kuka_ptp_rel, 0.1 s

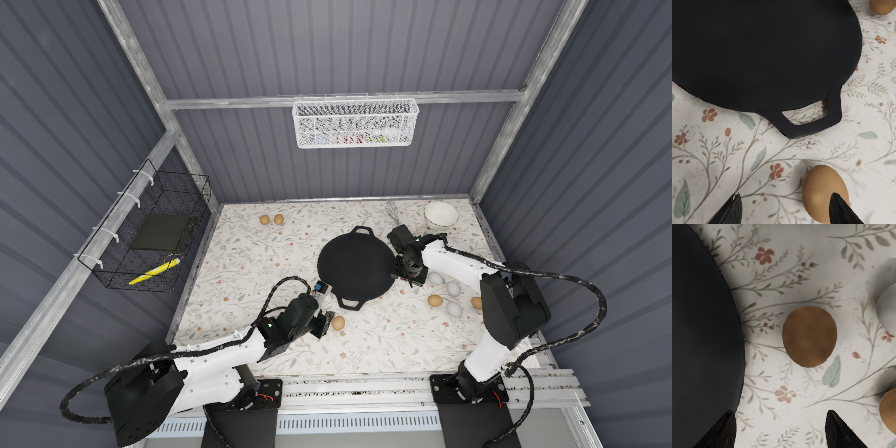R joints 26 99 66 -48 10 48, 316 -186 71, 22 -9 -97, -39 -92 -1, 54. L joints -51 64 20 1 -7 -16, 205 84 78, 56 -49 -67, -57 -82 13, 53. Camera -132 45 890, 64 0 -77, -2 -100 -2

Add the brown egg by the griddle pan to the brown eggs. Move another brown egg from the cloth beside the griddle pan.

R: PTP_REL {A1 -0.64, A2 -0.07, A3 -0.30, A4 0.66, A5 -0.12, A6 -0.88}
R: GRIP(54.5)
L: PTP_REL {A1 -1.51, A2 -0.48, A3 -0.41, A4 -0.06, A5 -0.86, A6 -1.01}
L: GRIP(53.4)
